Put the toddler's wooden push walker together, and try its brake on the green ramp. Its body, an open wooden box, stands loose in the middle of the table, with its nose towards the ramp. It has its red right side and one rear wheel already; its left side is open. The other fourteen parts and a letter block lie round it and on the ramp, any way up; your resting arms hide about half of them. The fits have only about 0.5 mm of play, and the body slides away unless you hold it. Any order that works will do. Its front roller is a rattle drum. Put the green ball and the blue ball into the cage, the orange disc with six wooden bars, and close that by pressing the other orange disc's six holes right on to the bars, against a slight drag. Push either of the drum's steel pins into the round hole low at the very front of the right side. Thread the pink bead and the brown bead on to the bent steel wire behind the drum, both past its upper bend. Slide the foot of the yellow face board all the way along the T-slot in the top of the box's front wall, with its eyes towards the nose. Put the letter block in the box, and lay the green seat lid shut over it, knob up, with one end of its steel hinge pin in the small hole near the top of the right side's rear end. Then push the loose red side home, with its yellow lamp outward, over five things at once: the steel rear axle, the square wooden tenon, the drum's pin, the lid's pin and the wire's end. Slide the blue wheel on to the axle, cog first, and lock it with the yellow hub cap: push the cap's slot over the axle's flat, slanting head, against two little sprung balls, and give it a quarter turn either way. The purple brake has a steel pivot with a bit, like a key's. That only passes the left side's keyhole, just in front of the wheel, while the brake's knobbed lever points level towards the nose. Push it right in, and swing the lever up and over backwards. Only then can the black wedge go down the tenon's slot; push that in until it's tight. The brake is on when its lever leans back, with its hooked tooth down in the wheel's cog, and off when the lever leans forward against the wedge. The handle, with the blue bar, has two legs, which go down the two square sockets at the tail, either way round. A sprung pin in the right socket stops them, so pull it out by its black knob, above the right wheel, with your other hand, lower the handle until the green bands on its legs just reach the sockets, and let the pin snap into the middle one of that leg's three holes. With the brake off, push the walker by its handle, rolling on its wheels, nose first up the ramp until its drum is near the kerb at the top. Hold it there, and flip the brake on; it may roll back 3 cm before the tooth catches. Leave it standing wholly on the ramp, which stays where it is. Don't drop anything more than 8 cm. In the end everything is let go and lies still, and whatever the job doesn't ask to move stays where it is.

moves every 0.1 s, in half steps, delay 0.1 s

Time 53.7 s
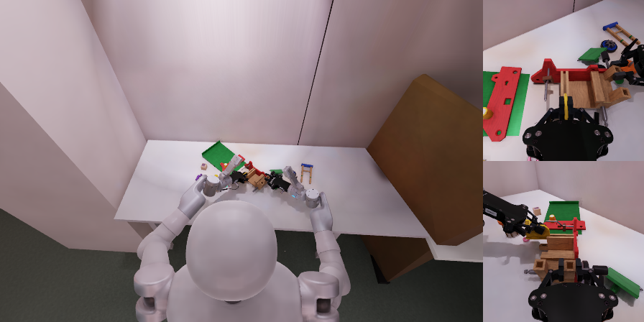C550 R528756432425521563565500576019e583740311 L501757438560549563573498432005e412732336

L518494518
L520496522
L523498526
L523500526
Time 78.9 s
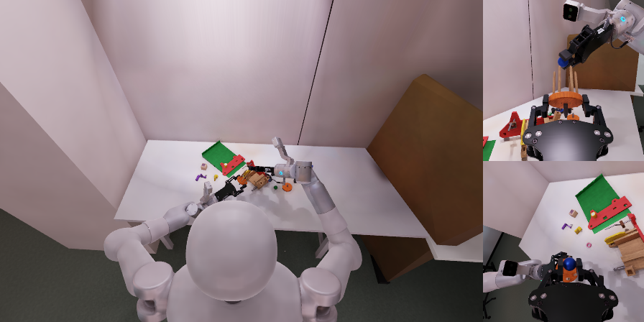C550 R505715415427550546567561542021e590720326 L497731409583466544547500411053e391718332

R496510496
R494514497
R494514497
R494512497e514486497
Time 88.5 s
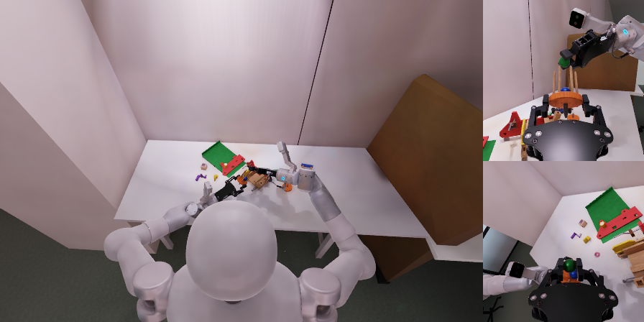C550 R505714415421534550558566547021e598720319 L497731409583466544547500411053e391718332

R487512493
R487512493
R489508495
R494504499
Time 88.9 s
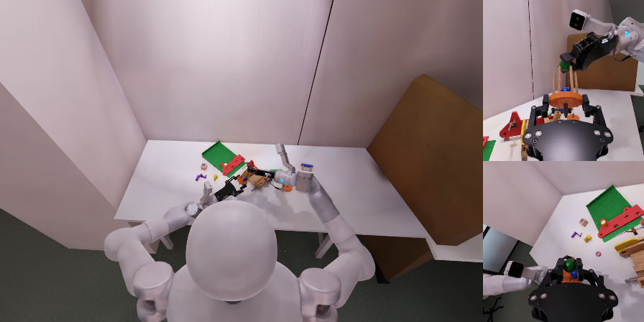C550 R504716414420534550558566547021e597721319 L497731409583466544547500411053e391718332

R496500498
R498500498500500500514
R498500498500500500510
R498500500500500500507
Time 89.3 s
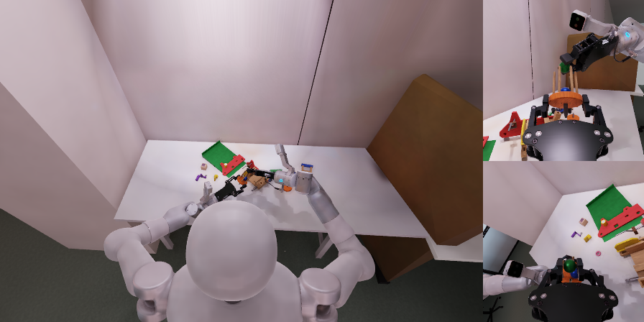C550 R503717414421534550558566547027e597721319 L497731409583466544547500411053e391718332

hold
hold
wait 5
R519484508
R538470516502500498500
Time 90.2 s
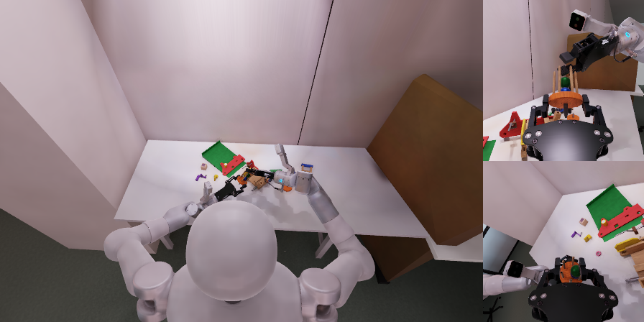C550 R503716414420535550558566547031e598720319 L497731409583466544547500411053e391718332

R554496517507500491513
R555530511513500485513
R555552505510500483509
R552554501509500485509
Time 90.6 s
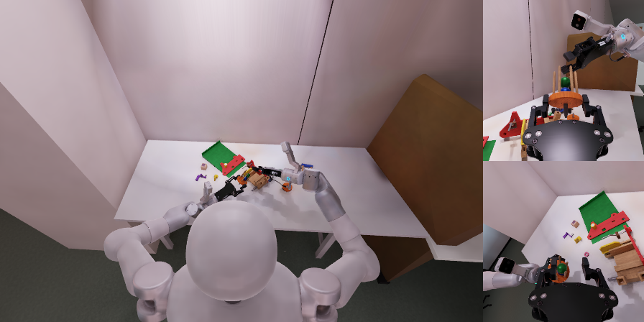C550 R513717416423537551562559552042e601718317 L497731409583466544547500411053e391718332

R555554503509500485508
R557558504508500483505
R536538502505502489500
R536538500505502489508
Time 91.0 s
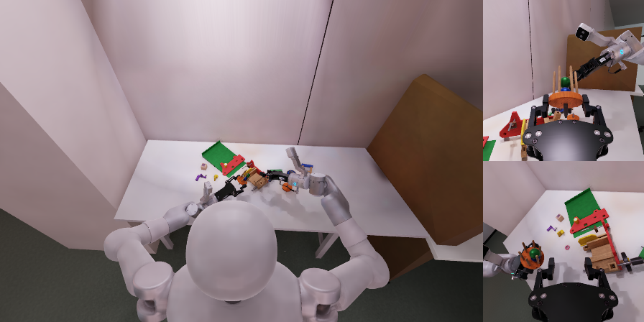C550 R524728417427541554568548555050e605716311 L497731409583466544547500411053e391718332

R544546502509498487508
R557558503509500485505
R538540502505500489500
R538540500505500489508
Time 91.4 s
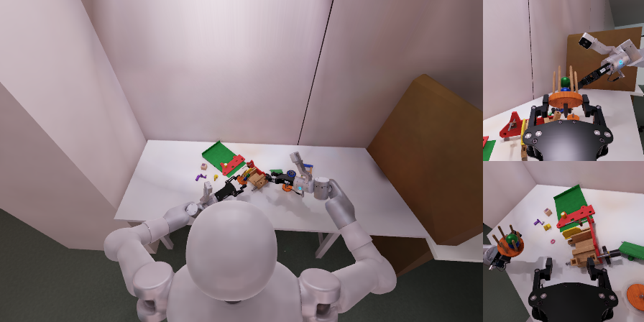C550 R531736418430544556571539558058e608715308 L497731409583466544547500411053e391718332

R547544503509500487508
R559558502509500485505
R536540500505500491500
R538540500505500489500
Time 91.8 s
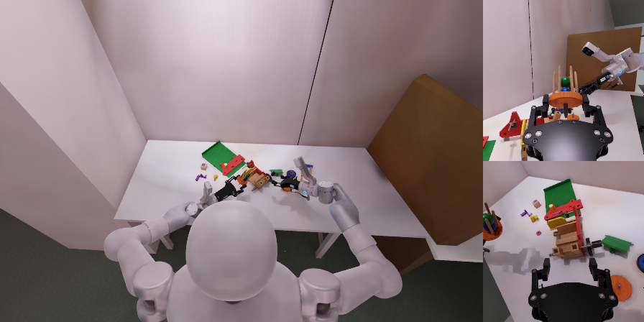C550 R539744419433546559574529561065e610714305 L497731409583466544547500411053e391718332

R546546501509500487500
R559558502509500485500
R536540498503500490500
R536538500505500489505
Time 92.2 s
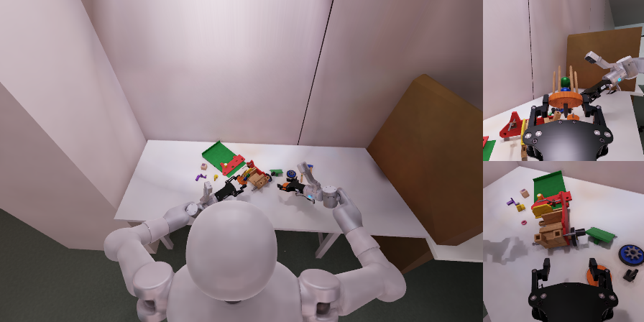C550 R548752420437547561575519563065e611713303 L497731409583466544547500411053e391718332

R542540502509500487505
R546546500507500487500
R534536499505500489500
R522526498501500494500
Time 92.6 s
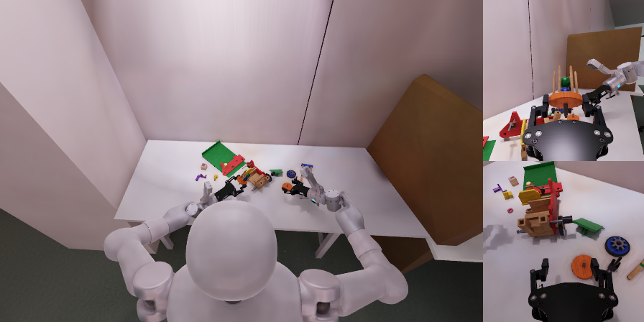C550 R555759420441548564576509564070e612713301 L497731409583466544547500411053e391718332

R518520498501500494500
R520518500503500494500
R518518498503500494500
R516518498
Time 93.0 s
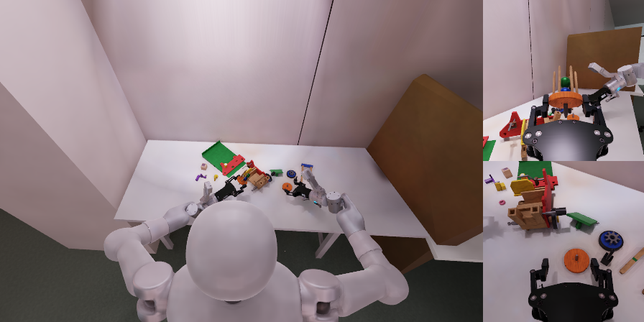C550 R559763421443549565577505564070e612714301 L497731409583466544547500411053e391718332

R514516499502500496500
R512514499
R512514499502500496500
R512512499
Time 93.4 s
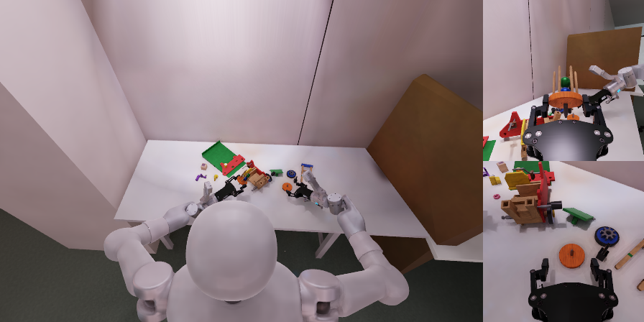C550 R561765421444550566577502564070e612714301 L497731409583466544547500411053e391718332

R506508497
R502506498
R502504498
R502504498
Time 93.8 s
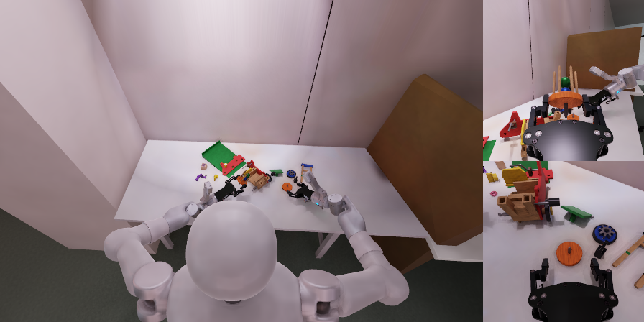C550 R562766421444550567577501564070e612714301 L497731409583466544547500411053e391718332

hold
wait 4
R491510511
R486516519502500498500
R480514522
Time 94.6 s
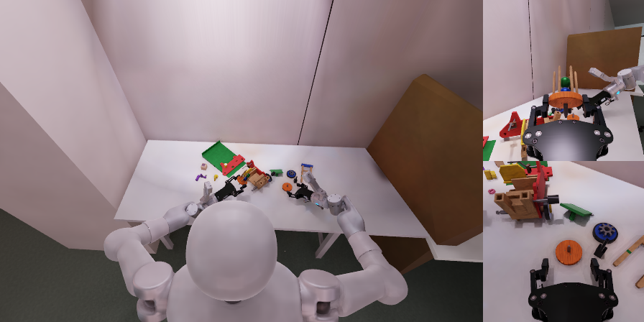C550 R562768422445550566577500564070e611715301 L497731409583466544547500411053e391718332

R488508517
R491506515
R491506513
R489506513
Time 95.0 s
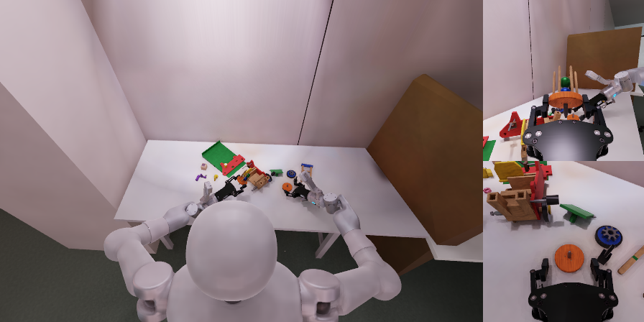C550 R559771425445550567577500564070e609717305 L497731409583466544547500411053e391718332

R491504513
R495502509
R493502509
R493504511
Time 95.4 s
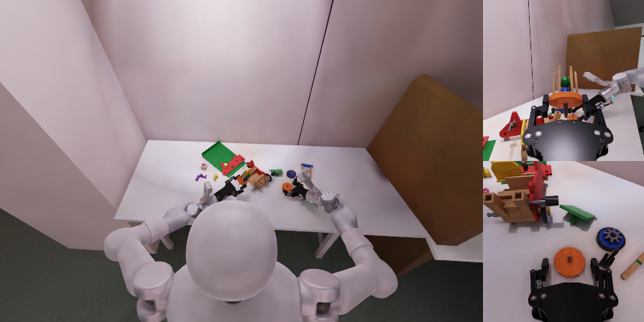C550 R558772427445550567577500564070e607718306 L497731409583466544547500411053e391718332

R493500509
R496498504
hold
R500498500500498500473
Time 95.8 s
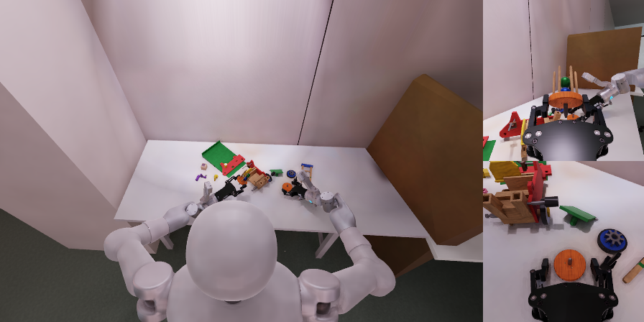C550 R557773428445550567577500564070e606719307 L497731409583466544547500411053e391718332

R500498500500498500473
R500498502500500500482
R498498502500500500491
R498498500500500500491
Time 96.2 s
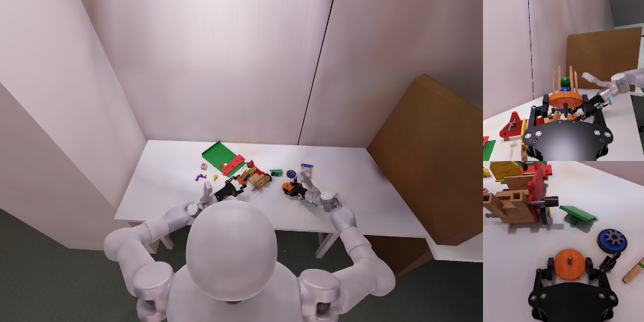C550 R557772428445550566577500564053e606719308 L497731409583466544547500411053e391718332

R500500500500500500491
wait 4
R500476500
R500450500
R482430498499502508490
